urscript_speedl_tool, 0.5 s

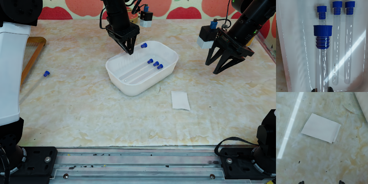R 217 359 433, -44 88 -14, -30 0 95, 38. L -30 385 547, 22 98 1, 60 -13 -79, 12. Camera 483, 0 74 68, 100 0 0

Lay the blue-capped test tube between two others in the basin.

speedl(in_tool([0.000, 0.000, 0.000, 0.00, 0.00, 0.00]), a=5) # right
rq_move(153) # right
speedl(in_tool([0.026, 0.113, 0.034, -0.03, 0.01, -0.05]), a=5) # left
rq_move(255) # left
